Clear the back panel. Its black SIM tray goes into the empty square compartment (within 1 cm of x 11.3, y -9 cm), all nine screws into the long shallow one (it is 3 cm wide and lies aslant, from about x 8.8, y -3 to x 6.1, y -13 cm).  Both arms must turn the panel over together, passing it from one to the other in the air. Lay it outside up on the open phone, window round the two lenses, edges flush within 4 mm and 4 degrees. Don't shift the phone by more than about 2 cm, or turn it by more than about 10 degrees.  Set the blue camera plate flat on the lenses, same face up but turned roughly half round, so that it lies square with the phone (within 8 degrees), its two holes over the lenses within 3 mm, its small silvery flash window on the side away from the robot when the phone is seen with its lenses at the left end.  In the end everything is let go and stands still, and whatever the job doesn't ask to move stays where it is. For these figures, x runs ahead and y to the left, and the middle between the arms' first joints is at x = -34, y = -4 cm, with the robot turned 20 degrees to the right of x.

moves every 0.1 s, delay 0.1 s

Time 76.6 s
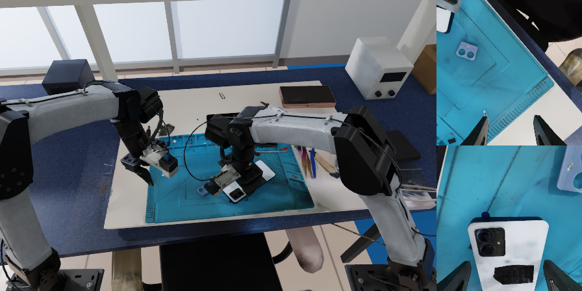C550 R514669356503600501442501581082 L458652352530592476441498419051

R510456503505506508500
R524461499503511506500
R532466496502515504500
R535470497501517503500
R536471497500519502500 L502501500501501500500
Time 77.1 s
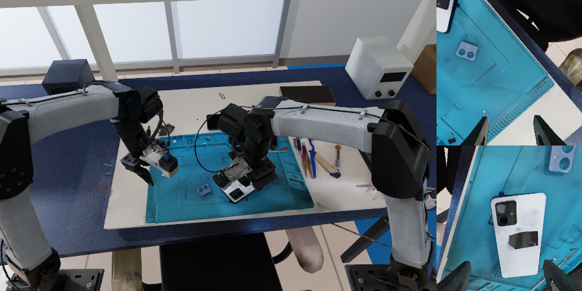C550 R523658353499600504450497587082 L458652352530592476441498419051

R538471496500520502500 L504502501502502501500
R540471495500520502500 L505502501503502501500
R527476498501515503500 L503502502502501501500
R526477498501515503500 L506504504505503502500
R531478495500516502500 L511506506507505503500
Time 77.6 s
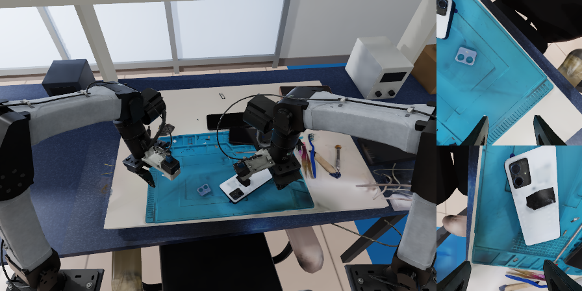C550 R535650351501600502468498595082 L460653351529593476439499421051

R539475493500519502500 L514508506509506504500
R526478497501514503500 L509507507507504504500
R526478496501514503500 L511509509508505505500
R531480494500516502500 L516511511510506506500
R539477492499519501500 L522513512512508507500
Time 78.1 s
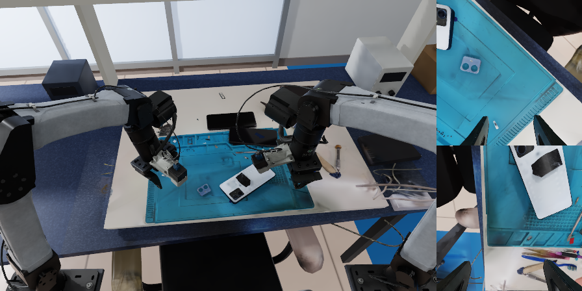C550 R549645347503600499486501599082 L466654350525595482431504427051

R526479496501514503500 L515511512509505506500
R526480496501514503500 L515511514509505506500
R531481493500515502500 L518511515511506506500
R538479491500518501500 L524512515513508506500
R536477492501518502500 L527514514515510507500
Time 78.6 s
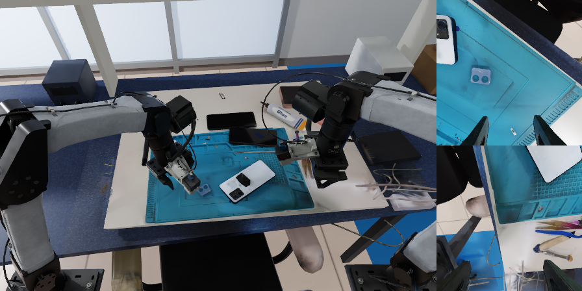C550 R562638344504600497506503600082 L474657350519598490423509436051

R532479493501516502500 L527514515515510507500
R526484495501513502500 L522513515514509507500
R517488496501509502500 L518514515511506507500
R511491497501507502500 L515514515509504506500
R508493497501505502500 L515514515507503505500
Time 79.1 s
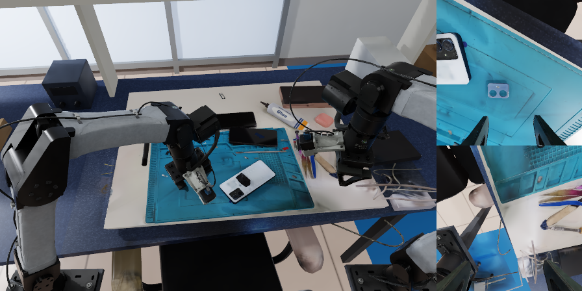C550 R571633343504600496521503598082 L483661351513599501416511447051

R507493498501505502500 L513513513506503505500
R506493497501504502500 L511511512505502504500
R505493498501504502500 L509510511505502503500
R504494498501503502500 L508510510504501503500
R503494499501502502500 L508511510503501503500
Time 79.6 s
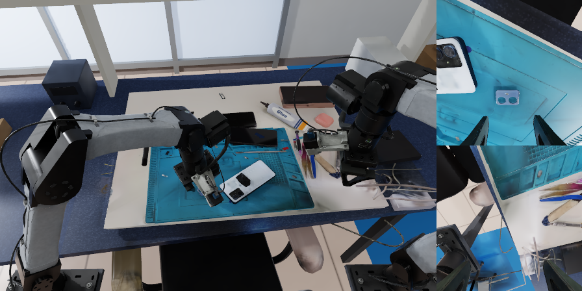C550 R573633342504600495523504597082 L486664352510599503414510450051

R502494499501502502500 L509512510502500503500
R502494499502502502500 L507511509502500503500
R502494499502502502500 L505509508502500503500
R501495500501502502500 L503507508502500503500
R501497500 L503506508502500502500
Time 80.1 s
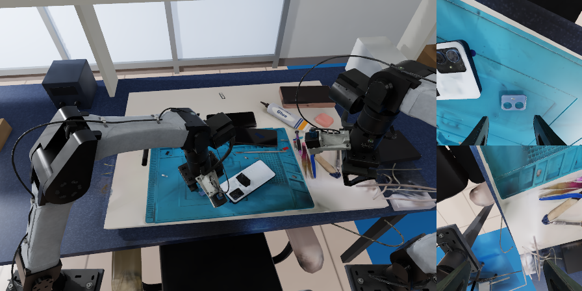C550 R573631342503600496524503597082 L489665353509599503414510451051

L502507508502500503500
L501507508502500503500
L500506506502500502500
L499503504
L500500503
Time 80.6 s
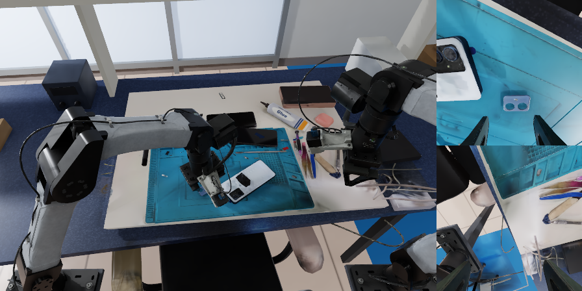C550 R573631342502600496525504597082 L489667354507600505413508451051

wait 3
R499499501
hold
L499503501499500501500
L497506502499501501500
L497510501498501502500
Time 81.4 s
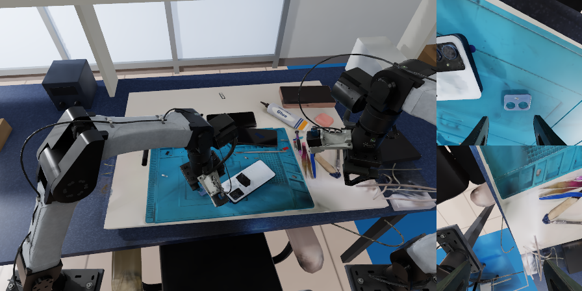C550 R573631342502600496525503597082 L489668355507600505413508451051

L496511499498501502500
L496512498498501502500
L497510498498500502500
L496510498498500502500
L496512498497500503500
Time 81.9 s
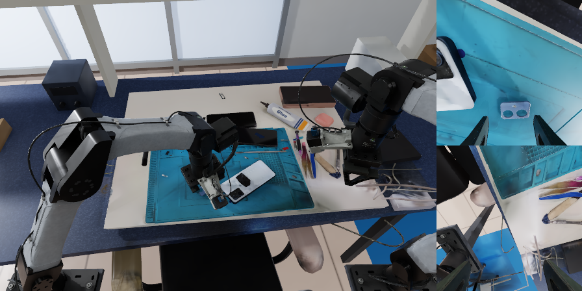C550 R573631342502600496525503597082 L488671354504600503412505452051

L497509498
L498505499
hold
hold
hold
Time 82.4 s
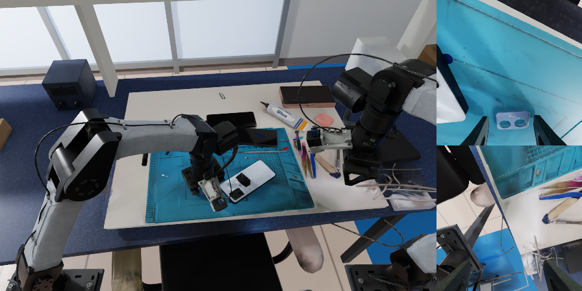C550 R573631342502600496525503597082 L488673354502600502412503453051

L499500500500499499476
L499500500500499499476
L498500499499500500488
L498500499499499500494
L498500499499499500494
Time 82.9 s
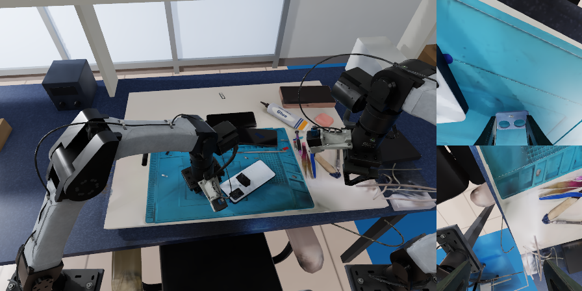C550 R573631342502600496525503597082 L488673354502600502412503453033

L499500499500500500494
L501491501501500498504
L502482502502500496500
L504473503504500494500
L505465504505500492500
L507462503505496492500
L507466500505492493500
L508475500503484495500
L508480499502477497500
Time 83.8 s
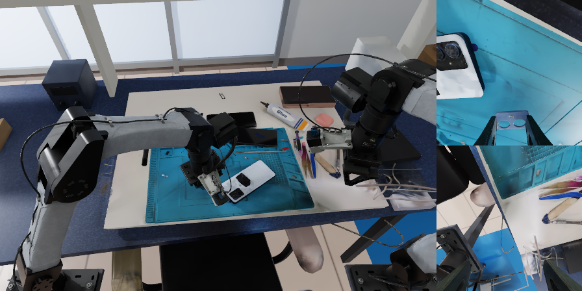C550 R573631342502600496525503597082 L489666355507600506415509448033

L509482500502473497500
L511483501502471497500
L511487499501470498500
L511489499501470499500
L510494500501470500500
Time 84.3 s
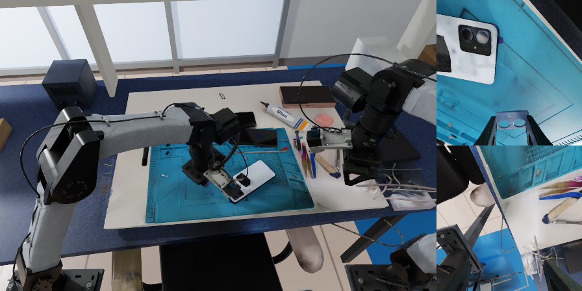C550 R573631342502600496525503597082 L491661355507599507437510423033

L509499499500469501500
L509500499500469501500
L509499499501469501500
L510498499501470500500
L510498499501470501500
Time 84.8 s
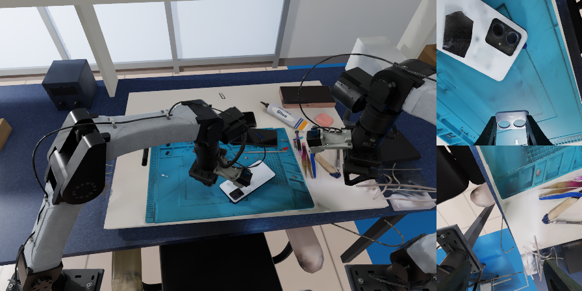C550 R573631342502600496525503597082 L493660355503600507468508406033

L509499499500469501500
L509499499501469501500
L509499498501469500500
L510499498501470500500
L510499498500470501500
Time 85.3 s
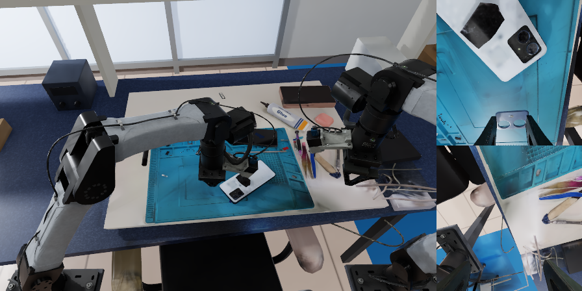C550 R573631342502600496525503597082 L495660355500600505503505400033

L510500498500470501490
L510500498500470501490
L510500497500470500504
L510499497501470500500
L510500496500469500500
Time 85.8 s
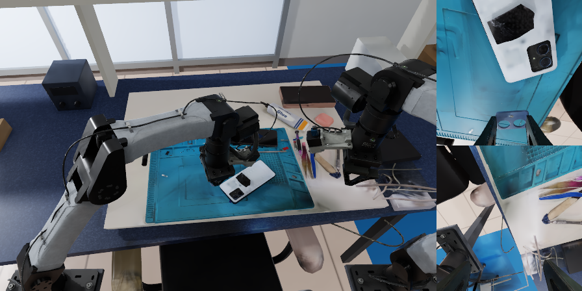C550 R573631342502600496525503597082 L496659355496600503538505408033

L511500495500469499500
L512501495500470498500
L512501495499470498500
L512501495499470498490
L512502495499470497504
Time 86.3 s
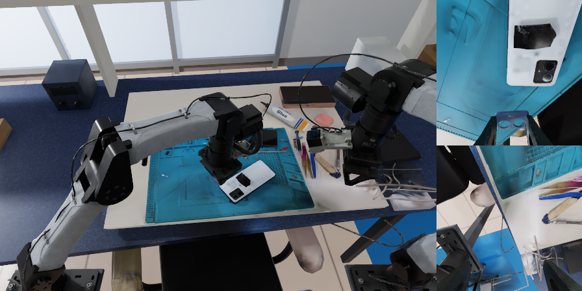C550 R573631342502600496525503597082 L499658355497600501568503427033

L511502494499470497500
L511502494499470498500
L511502495499470498490
L513502495500470497490
L513502495500470497504
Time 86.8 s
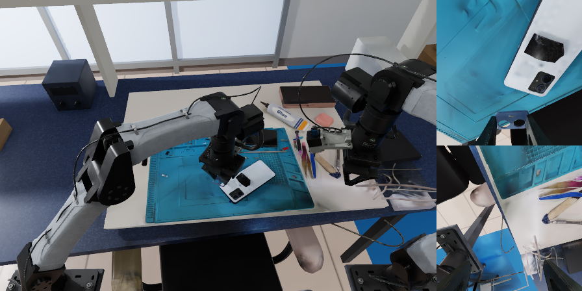C550 R573631342502600496525503597082 L500658355499600499590500456033

L513502495500470497500
L511502495499470498500
L511503495499470498500
L511502495499470497500
L511503495500470497500
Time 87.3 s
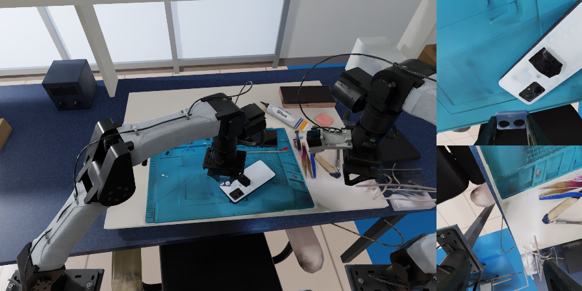C550 R573631342502600496525503597082 L503658355504600500599496490033

L509503494499470498500
L506502492498470499500
L507500493499470499500
L507500494499470499500
L507500494499470498500
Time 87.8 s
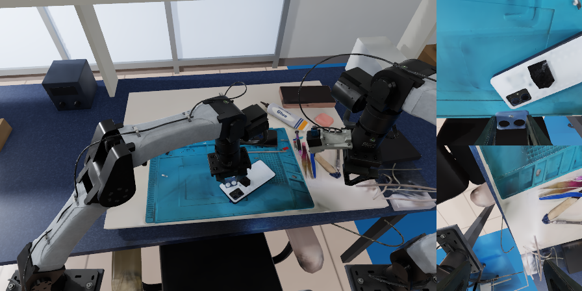C550 R573631342502600496525503597082 L506659354507600500597493525033

L509504494499473499500
L508506493499477501500
L509507493499481501500
L509507495500487501500
L508508496500492502500
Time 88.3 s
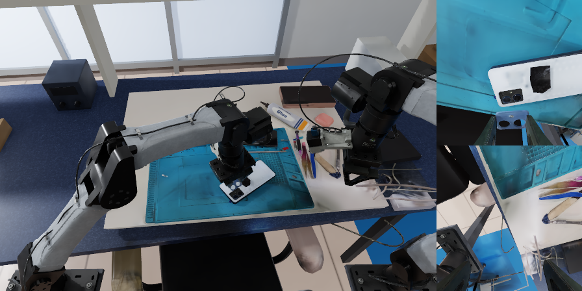C550 R573631342502600496525503597082 L508661353508600500586493550033

L508508497501495502500
L509508496501497502500
L508510495501498503500
L507508496
L505505497
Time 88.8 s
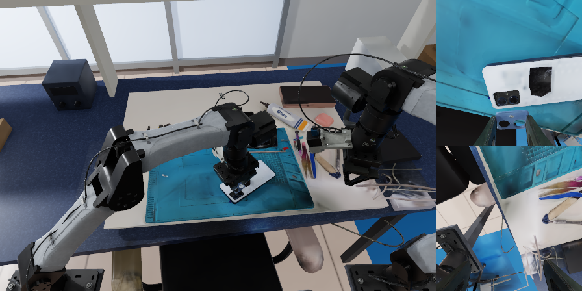C550 R573631342502600496525503597082 L510663353507600500585494553033

L503503498
L503501499
L503502499
L503502499
L502503499
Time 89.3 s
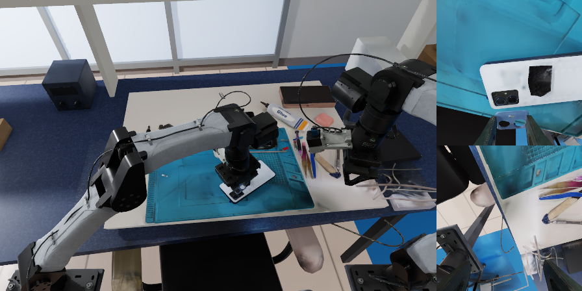C550 R573631342502600496525503597082 L511663352507600500585494553033

L500503500
hold
hold
hold
L500499500500500500490
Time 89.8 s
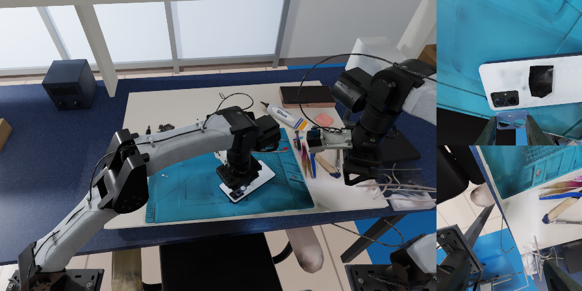C550 R573631342502600496525503597082 L511664352506600501584494553033

hold
L500500500500500499504
hold
L498501499
L498502499501499502500
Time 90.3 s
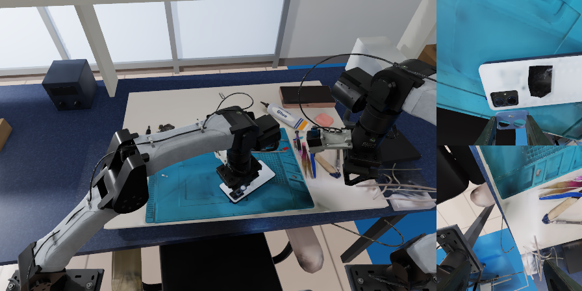C550 R573631342502600496525503597082 L511664352505600502584494554033

L497502499503498503500
L497506499503498504500
L496509499503499505500
L496512499502499505500
L496514499501499505500
L495516499500499505500
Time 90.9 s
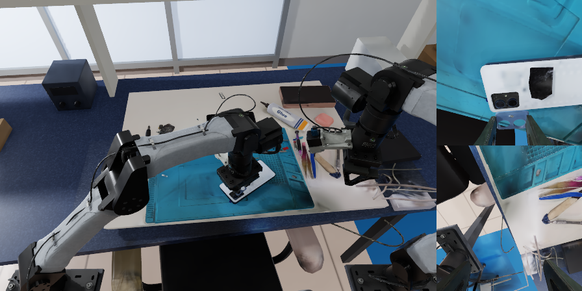C550 R573631342502600496525503597082 L511665352502600506584495555033

L496517498499500505500
L496515498499500504500
L498512498
L498508498
L497507498
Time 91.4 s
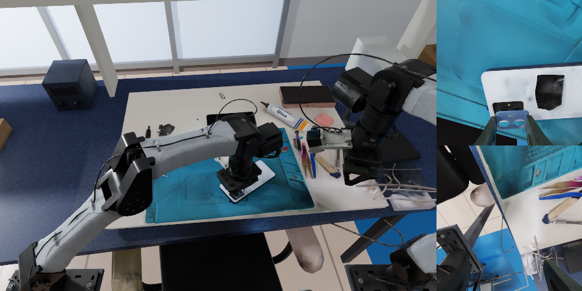C550 R573631342502600496525503597082 L510668352500600505583498555033

L497507498
L498507498
L498507498
L498506498
L498505499
L499503500
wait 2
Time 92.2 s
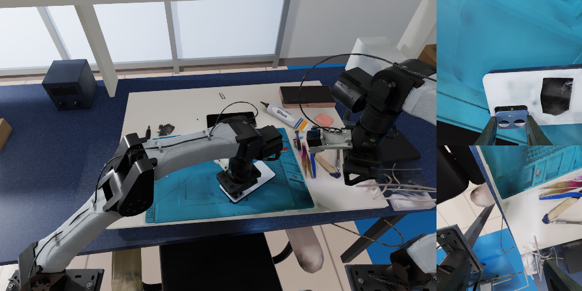C550 R573631342502600496525503597082 L510670352498600505584499555033

hold
hold
L500499501500501500500
L501499501501503500500
L501499502
L501499501
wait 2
L500499500500502500514
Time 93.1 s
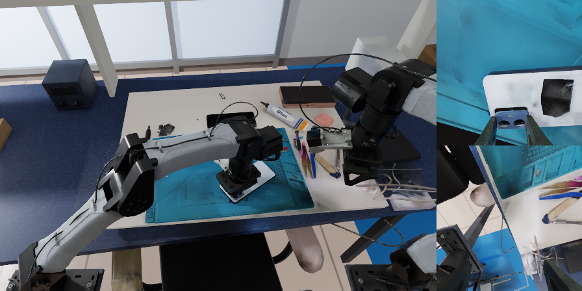C550 R573631342502600496525503597082 L510670352497600505584499555033

L500499500500502500509
hold
hold
hold
hold
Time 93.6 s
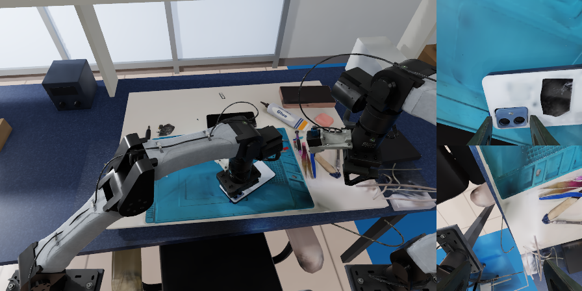C550 R573631342502600496525503597082 L510670352497600505585499553043

hold
L502490501501500498500
L504481502502500496500
L505472503503500494500
L507464504504500492500
L500456506507502492500
L494449508509504493500
L480448510512508497500
L470454511514512500500
L473466510512511502500
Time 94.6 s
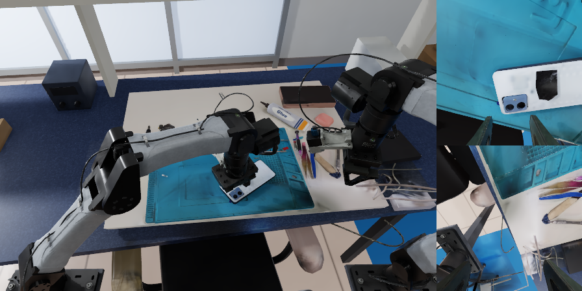C550 R573631342502600496525503597082 L505660352499599513589495546043

L470469510513512504500
L466469511514514505500
L470470509512512504500
L471466512513512503500
L471468513513511503500
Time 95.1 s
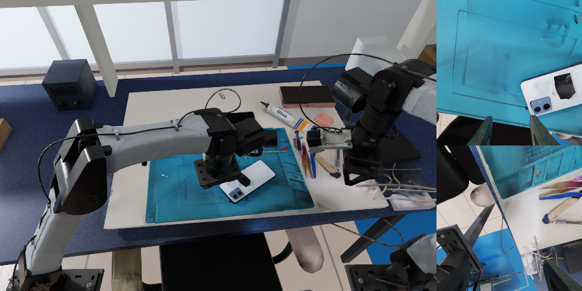C550 R573631342502600496525503597082 L494654353495597525596498530043

L469471512513511504500
L477474512510507502500
L480475511509506501500
L482478511508505500500
L481478510508505500500
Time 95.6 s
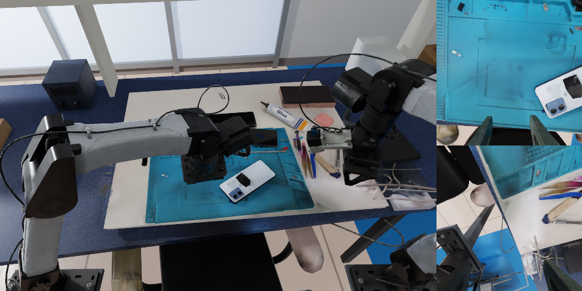C550 R573631342502600496525503597082 L486650354492593535598502517043

L483478510507504500500
L485478509507503500500
L488480508506502499500
L488481508506502499500
L488481508506502498500
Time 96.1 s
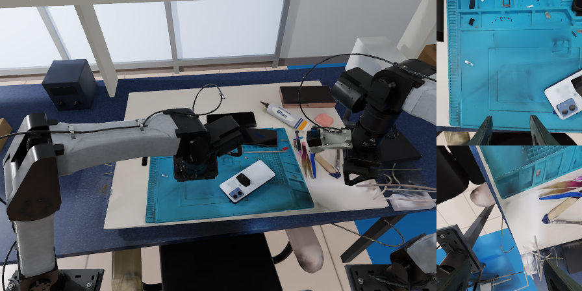C550 R573631342502600496525503597082 L481648355491592539599505511043

L488481508506501498500
L490482508505500498500
L493483507504499497500
L495485507504499497500
L495485506503499497500
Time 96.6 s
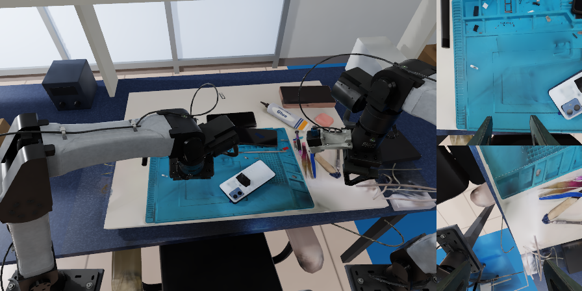C550 R573631342502600496525503597082 L480647356491591542599506508043

L495485506503498497500
L495485506503498496500
L496487505503498497500
L498492503
L499498501
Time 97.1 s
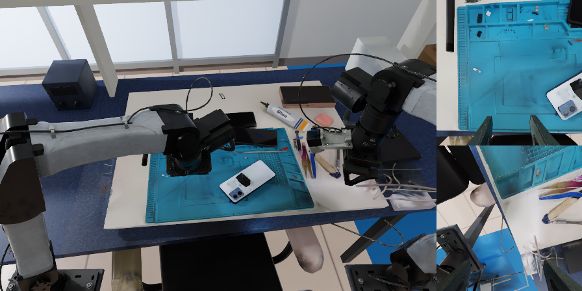C550 R573631342502600496525503597082 L478643357493589544599503510043

hold
hold
hold
hold
hold
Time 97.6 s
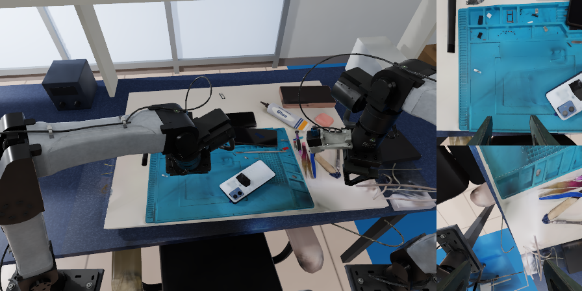C550 R573631342502600496525503597082 L478643357493589544599503510043

hold
hold
hold
hold
hold
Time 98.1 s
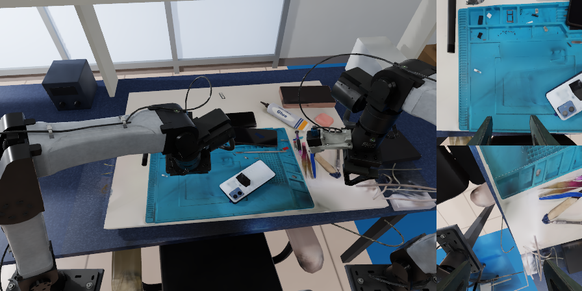C550 R573631342502600496525503597082 L478643357493589544599503510043

hold
hold
hold
hold
hold
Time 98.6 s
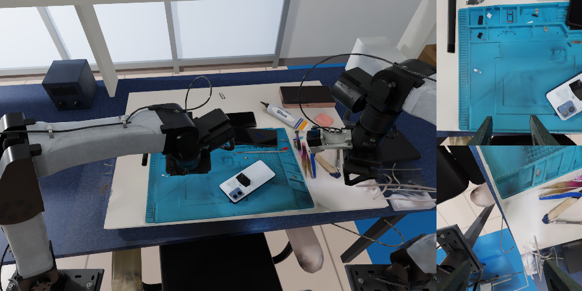C550 R573631342502600496525503597082 L478643357493589544599503510043

done
